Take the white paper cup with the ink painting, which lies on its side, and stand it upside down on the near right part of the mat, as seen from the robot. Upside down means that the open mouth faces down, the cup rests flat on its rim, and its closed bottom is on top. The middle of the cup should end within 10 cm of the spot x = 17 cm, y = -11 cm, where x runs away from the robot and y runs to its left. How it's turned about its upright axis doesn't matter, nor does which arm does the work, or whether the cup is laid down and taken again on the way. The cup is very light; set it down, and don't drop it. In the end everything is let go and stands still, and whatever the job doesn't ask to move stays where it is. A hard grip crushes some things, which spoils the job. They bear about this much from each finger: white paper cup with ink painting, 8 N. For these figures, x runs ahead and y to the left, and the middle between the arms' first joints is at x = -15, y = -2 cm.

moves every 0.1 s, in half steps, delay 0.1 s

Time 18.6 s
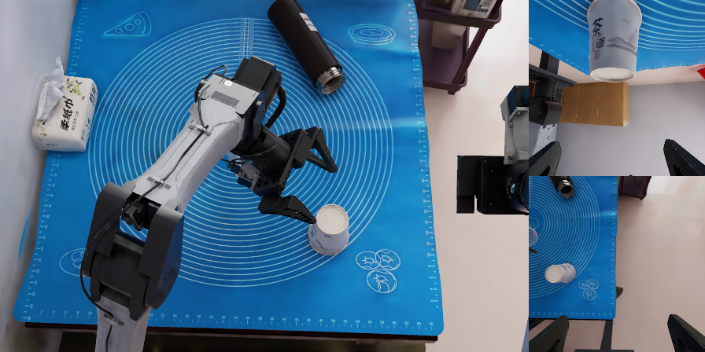C565 R576692333501588547600499499092 L526729344575559470536502593091

done
